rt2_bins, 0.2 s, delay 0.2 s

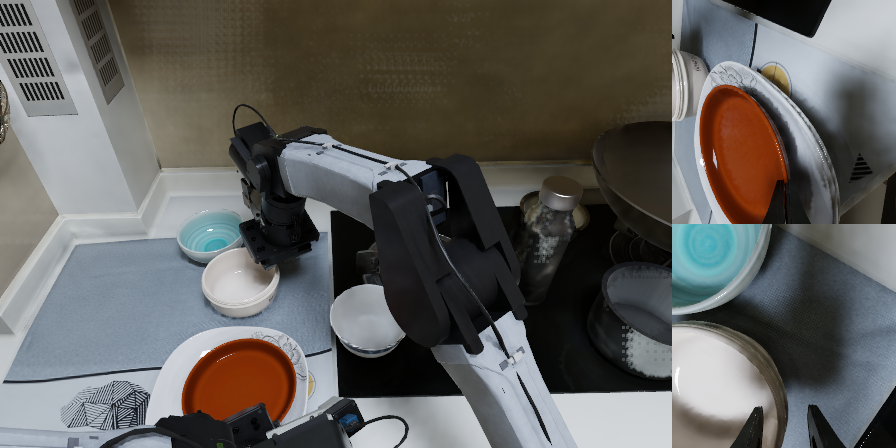R 448 83 50, 25 18 -95, 49 -87 -4, 32. L 172 76 44, 69 5 -72, -65 -41 -64, 3. Camera -64 -11 569, 75 0 -66, -2 -100 -2

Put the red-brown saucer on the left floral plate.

0 128 128 127 128 128 128 167 128 128 127 128 128 128 255
